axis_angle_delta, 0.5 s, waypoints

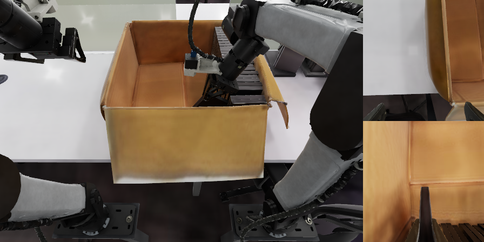R 298 -65 178, -5 49 -87, 100 2 -5, 15. L 275 274 318, 47 -2 -88, 0 -100 2, 93. Camera -80 -2 565, 59 2 -80, 1 -100 -1

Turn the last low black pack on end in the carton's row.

right position: -0.9 -3.8 5.3; rotation: 0.99 -0.12 0.10 14.1; gripper: 1.2
left position: 0.0 0.0 0.0
